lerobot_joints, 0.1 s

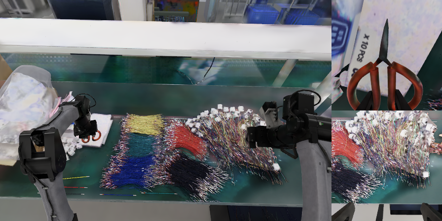R joints -13 76 98 -84 -5 -11, 276 -355 303, 46 -1 -89, -1 -100 1, 92. L joints 7 119 98 -60 -2 -12, 432 369 67, 13 6 -99, 31 -95 -2, 30. Camera -70 -17 820, 68 0 -74, 2 -100 2
{"right_j1.pos": -12.7, "right_j2.pos": 76.5, "right_j3.pos": 98.3, "right_j4.pos": -84.0, "right_j5.pos": -4.6, "right_j6.pos": -10.8, "right_grip.pos": 100, "left_j1.pos": 6.9, "left_j2.pos": 119.5, "left_j3.pos": 97.9, "left_j4.pos": -59.6, "left_j5.pos": -1.9, "left_j6.pos": -11.7, "left_grip.pos": 33}

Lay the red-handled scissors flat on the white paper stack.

{"right_j1.pos": -12.7, "right_j2.pos": 76.5, "right_j3.pos": 98.3, "right_j4.pos": -84.0, "right_j5.pos": -4.6, "right_j6.pos": -10.8, "right_grip.pos": 100, "left_j1.pos": 7.4, "left_j2.pos": 124.8, "left_j3.pos": 108.3, "left_j4.pos": -64.8, "left_j5.pos": 0.8, "left_j6.pos": 0.7, "left_grip.pos": 29}
